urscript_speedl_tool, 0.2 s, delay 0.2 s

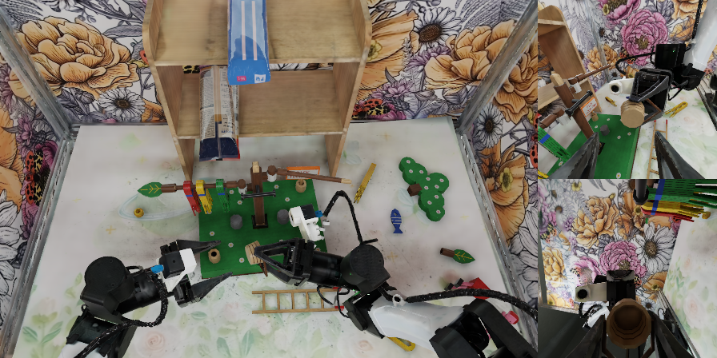R -10 702 272, -98 -11 17, -8 99 14, 47. L -83 681 255, 92 2 39, 38 19 -91, 55. Camera 926, 1 85 53, 100 -1 0

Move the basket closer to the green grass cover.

speedl(in_tool([0.000, 0.000, 0.000, 0.00, 0.00, 0.00]), a=5) # right
rq_move(141) # right
speedl(in_tool([-0.004, 0.003, 0.000, 0.03, 0.00, -0.01]), a=5) # left
rq_move(101) # left
